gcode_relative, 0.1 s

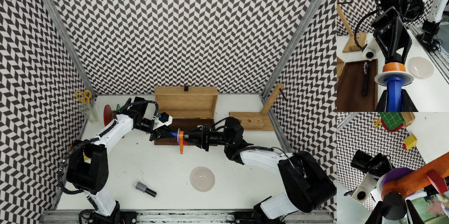R 287 -17 215, 14 99 -8, -54 1 -84, 31. L 301 52 211, -14 -92 -38, -99 16 -3, 21. Camera -119 57 879, 63 1 -77, 0 -100 -2

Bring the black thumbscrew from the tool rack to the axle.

T1 G91 G1 X-0.4 Y-0.2 Z0.1 A0.0 B0.0 C0.0 S0.0
T2 G91 G1 X0.0 Y0.0 Z0.0 A0.0 B0.0 C0.0 S0.0
